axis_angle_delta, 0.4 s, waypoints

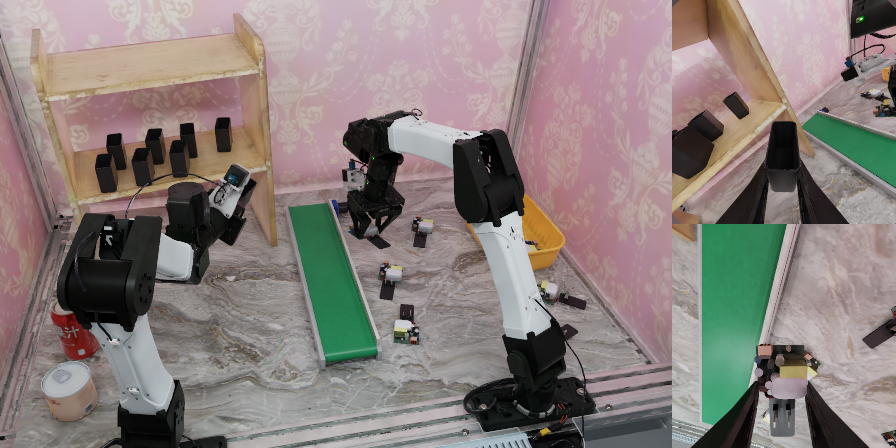R 405 -118 106, 8 12 -99, 30 -95 -9, 48. L 411 148 212, 87 -47 -11, -47 -77 -43, 28. Camera -587 152 852, 80 -16 -58, -20 -98 0

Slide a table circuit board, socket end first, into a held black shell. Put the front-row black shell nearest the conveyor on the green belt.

right position: -7.0 2.7 3.8; rotation: 0.40 0.52 0.76 10.9; gripper: 4.2
left position: -2.9 -4.7 -2.8; rotation: 0.58 -0.48 -0.66 24.8; gripper: 2.1
